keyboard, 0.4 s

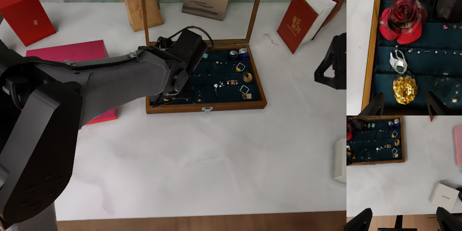R 271 254 217, 0 90 44, 100 0 0, 92. L -15 499 373, -6 85 52, 99 0 11, 60. Camera 559, 0 87 49, 100 0 0

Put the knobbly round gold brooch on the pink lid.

L> f13 w1
